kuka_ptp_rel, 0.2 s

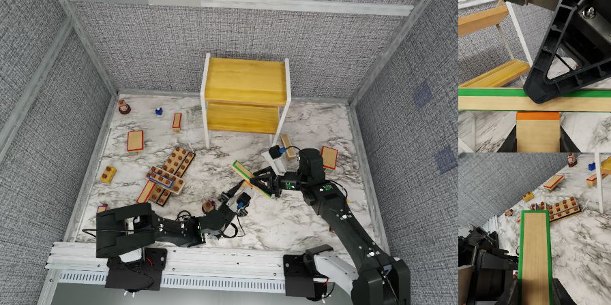R joints 18 64 42 -16 -56 -2, 234 -84 221, 18 92 -35, 81 -34 -48, 31. L joints -74 97 32 64 -41 18, 220 -57 185, 84 -54 -1, -51 -80 -32, 31. Camera -91 0 981, 48 0 -88, 4 -100 2

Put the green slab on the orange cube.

R: PTP_REL {A1 -0.44, A2 0.93, A3 0.99, A4 -1.27, A5 -0.91, A6 -1.53}
R: GRIP(0.0)
L: PTP_REL {A1 0.29, A2 -0.06, A3 -0.31, A4 0.43, A5 0.81, A6 0.27}
L: GRIP(0.0)
